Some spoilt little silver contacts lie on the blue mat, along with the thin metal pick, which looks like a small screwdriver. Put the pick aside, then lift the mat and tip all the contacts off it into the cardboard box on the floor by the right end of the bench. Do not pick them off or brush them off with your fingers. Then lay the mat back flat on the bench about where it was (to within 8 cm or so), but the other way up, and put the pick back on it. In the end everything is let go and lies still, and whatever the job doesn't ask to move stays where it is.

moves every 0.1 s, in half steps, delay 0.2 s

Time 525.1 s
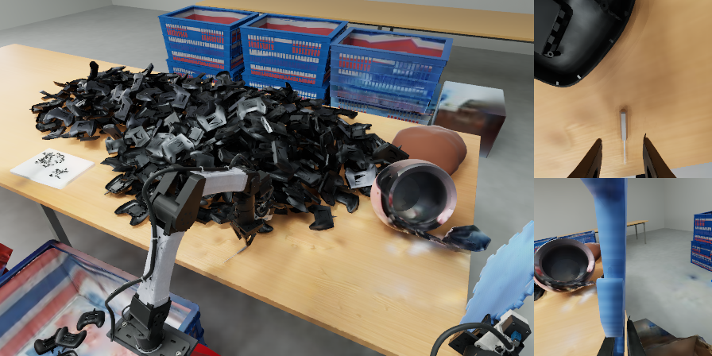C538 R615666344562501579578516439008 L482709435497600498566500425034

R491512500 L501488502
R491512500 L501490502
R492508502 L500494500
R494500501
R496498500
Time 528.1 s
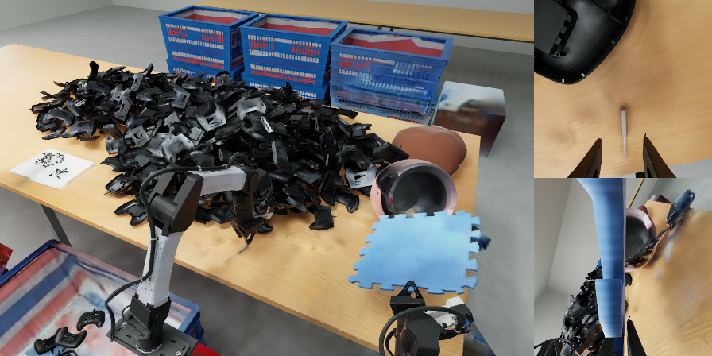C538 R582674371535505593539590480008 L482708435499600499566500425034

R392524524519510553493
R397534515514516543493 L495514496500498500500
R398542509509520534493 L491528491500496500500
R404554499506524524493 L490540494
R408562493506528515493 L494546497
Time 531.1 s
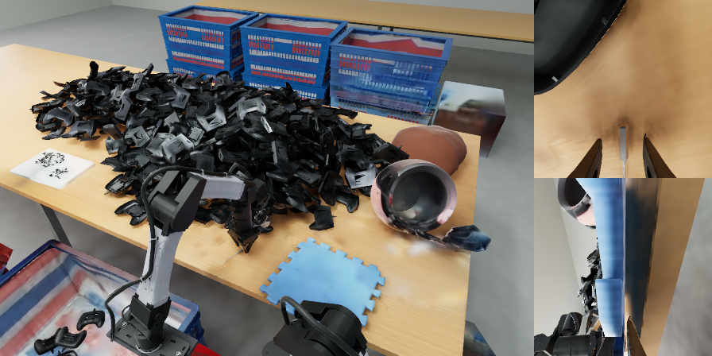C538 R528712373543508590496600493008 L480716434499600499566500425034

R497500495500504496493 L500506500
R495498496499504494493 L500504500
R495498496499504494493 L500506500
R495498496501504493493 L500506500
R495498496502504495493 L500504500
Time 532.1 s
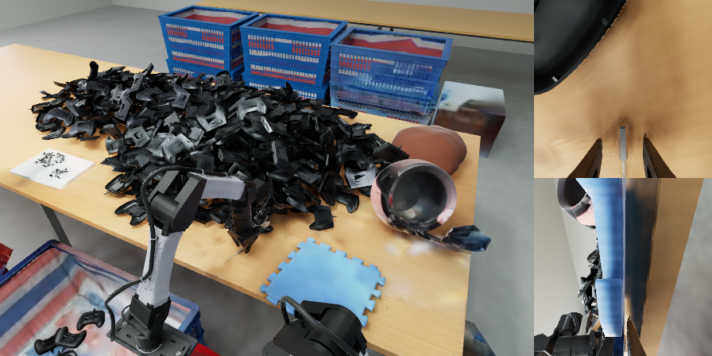C538 R528712373543508590496600493008 L480716434499600499567500425034

R495500496502504495516 L500506500498498501475
R495498496501504493516 L500504500498498501475
R497502495498504492528 L500504500498498501479
R497506495497504490517 L498504501498498501491
R497504495499504494524 L498504501498498501492
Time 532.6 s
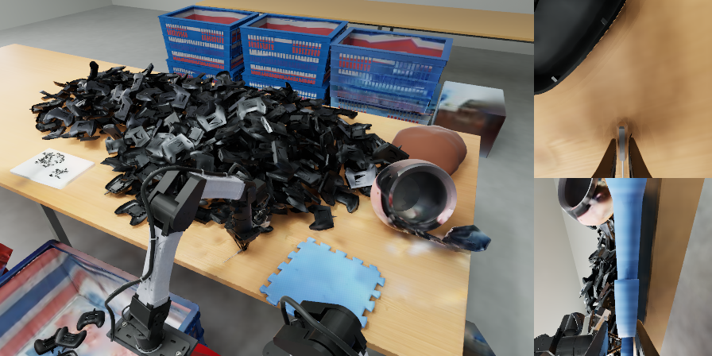C538 R528712373543508590495600494026 L480716434499600499567500425009

R495502496500504496517 L498504501499498503492
R495504496500504496528 L498488501499498503492
R495504496500504496521 L498472501
R495504496500504496526 L510430501
R495506496500504496517 L523390506
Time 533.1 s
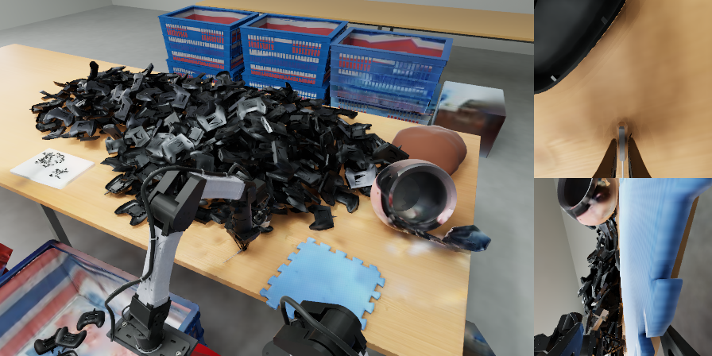C538 R528712373543508590496600493070 L480716433499600498567499426008

R495506496500504496508 L572390495511500494492
R495506496499504494500 L613408478513500491492
R489506492499502494500 L647438453511502492492
R481506490499498494500 L654468440507500496492
R462504480502492495500 L651490435
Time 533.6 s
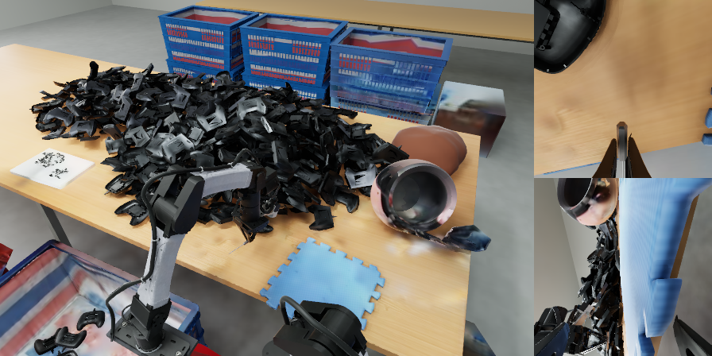C538 R528712373543508590496600493091 L489701430498600497567499426008

R446504472502486495500 L649492436502494499492
R437506463498482492500 L649490438504492495492
R437506459497482490500 L647490439506492494492
R439504458501482493500 L620518449504492495492
R440498460503484496500 L595548461503494494492
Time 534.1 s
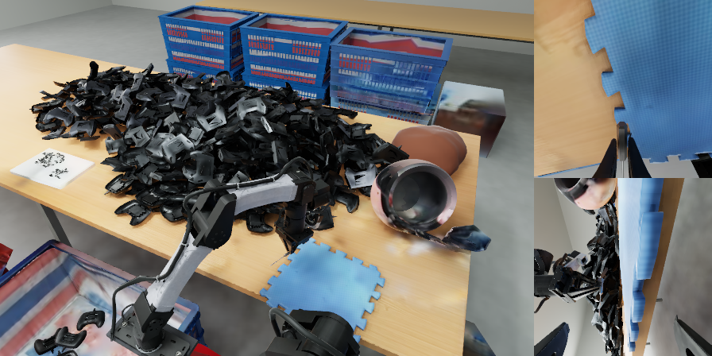C538 R520713368533508594497600492091 L520701417496600497566501425008

R455502467502488495500 L550558475503494496492
R469504476500494491500 L528552489
R483504486500498491500 L509530491
R491504491500502491500 L501520488
R494504494501502493500 L503504489
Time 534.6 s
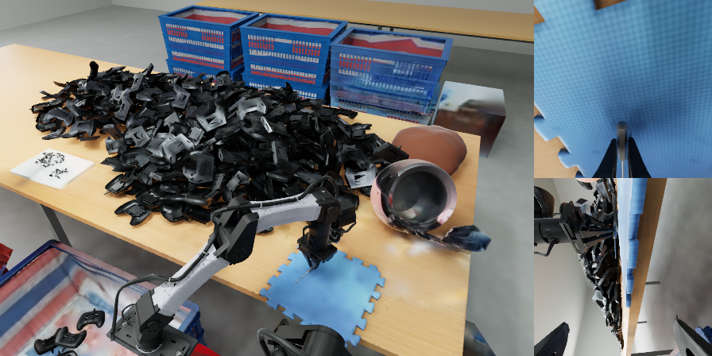C538 R510712362521508598497600493091 L534713411498600499569500427008

R494504494501502493500 L503500489
R494504494501502493500 L503500489
R494506494500504491500 L503500489
R494506494500504491500 L503500489
R494506494501502493500 L503500489
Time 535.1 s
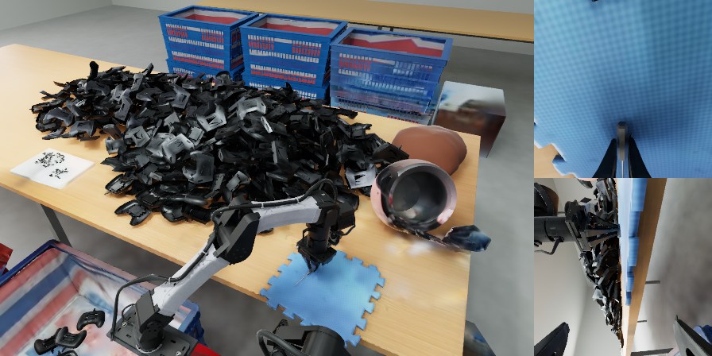C538 R510712362520508598497600493091 L534714411498600498569500428008

R494504494501502493500 L503500489
R494504494501502493500 L503500489
R494504494500502491500 L503500489
R494504494500502491500 L503500489
R494504494499502494500 L503500489
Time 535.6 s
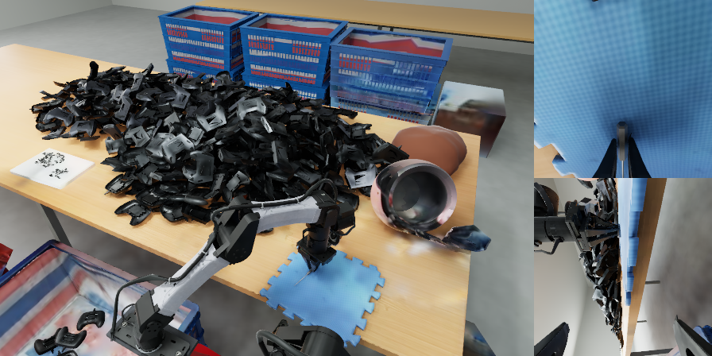C538 R510712362520507598497600493091 L534714411498600498569500428008

R494504494499502494500 L503500489
R494502494 L503500489
R493498495 L503500489
R493498495 L503500489
R493498495 L503500489501504502523
R493498495 L503500489501504502523
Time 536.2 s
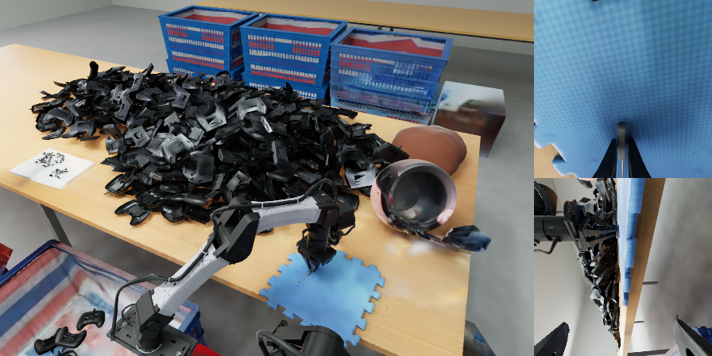C538 R510713362521508598499600492091 L534714411498600499569500428008

R493498495 L503500489501504502516
R495498496 L504498491
L502498492
L503498494
L503498496
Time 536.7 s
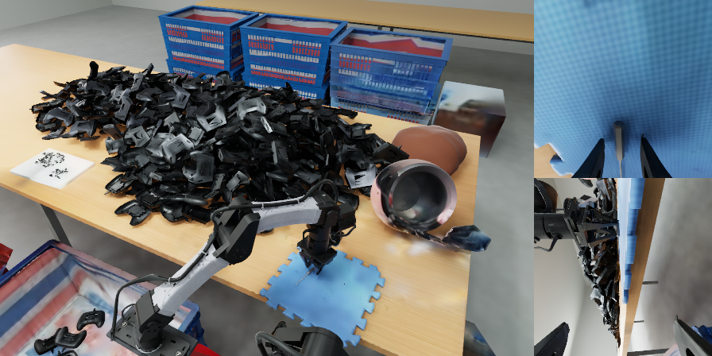C538 R509713361521508598499600492091 L534714410498600499569500427029

L503498496
L503484496
L503468496
L499432498504502495500
L498400501506502490500
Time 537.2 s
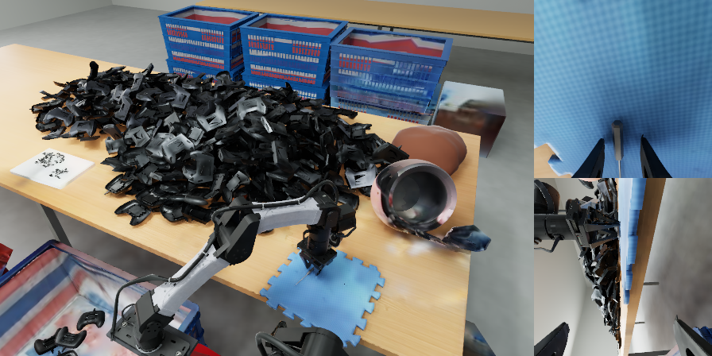C538 R509713361521507597499600493091 L533714410497600498569501427029

L462384502516502480500
L438366508527502465500
L399364507532502462500
L388376510536502462500
L402416516530502475500
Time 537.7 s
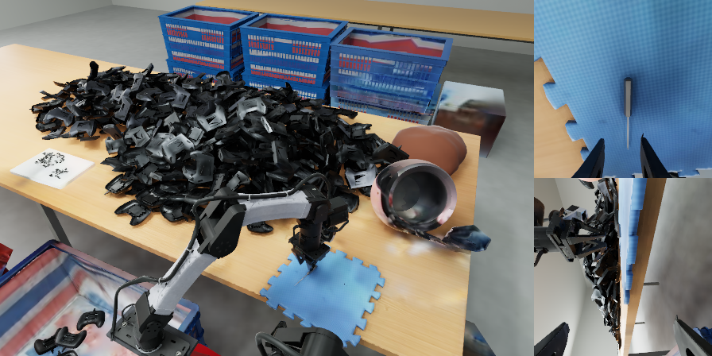C538 R509713361522507597499600493091 L526703407504600502569499427029

L423446514523502488500
L459470513515504494500
L477478512512504498500
L490474515512504496500
L492468515512502496500
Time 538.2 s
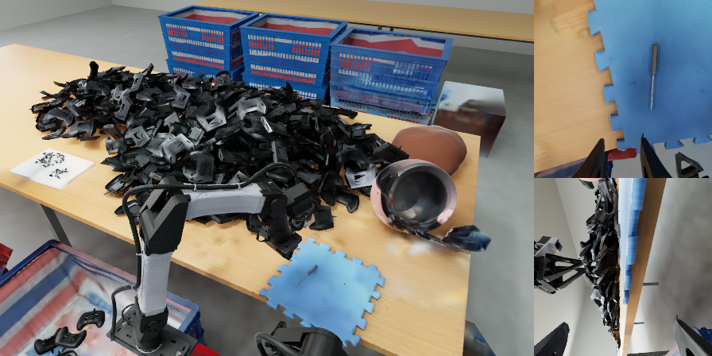C538 R509713361522507597500600493091 L512692407518597514569498427029

L492468515511502494500
L494466514509502495500
L493466513509502495500
L494466514509502495500
L494466514509502495500
L494466514509502495500
L494466514509502495500
L494466514509502495500
L495468512509502495500
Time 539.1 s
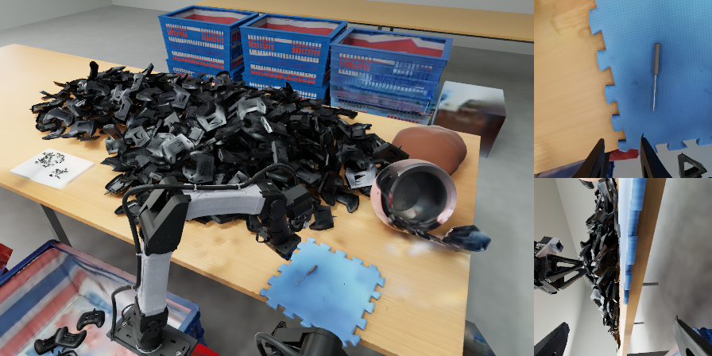C538 R509713361522507597500600493091 L511693407518597515568499427029

L498476508507502496500
L500486504
L502492504
L502494504
L502494504
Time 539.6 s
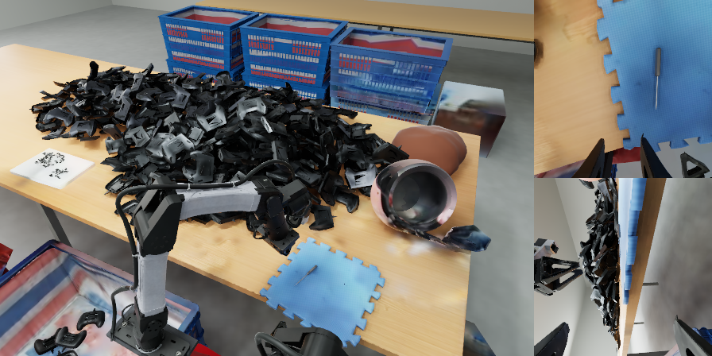C538 R509713361522507597500600493091 L510690409519597518568500426029

L502494504
L502494504
L502494504
L504494503
L503494501
L503494501
L503494501
L503494501
L503494501
L503494501
L503494501
L503494501
L503496501
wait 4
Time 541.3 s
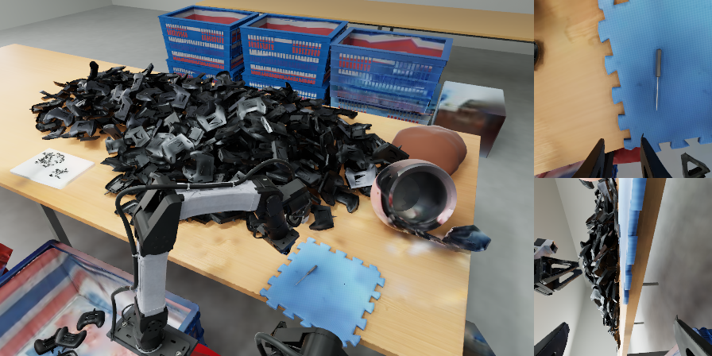C538 R509713361522507597500600493091 L510689409519596518568500426029

done
